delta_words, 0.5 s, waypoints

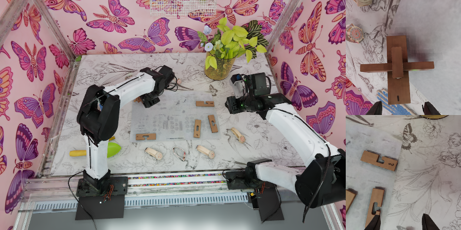R 259 684 438, -17 83 53, 96 0 30, 45. L -137 741 501, -42 84 34, 50 53 -69, 45. Camera 825, 1 88 48, 100 -1 0

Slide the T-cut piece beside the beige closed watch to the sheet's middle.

R right 0 tipaway 0 open 1 L right 2 up 64 near 4 tipaway 2 ccw 1 open 1
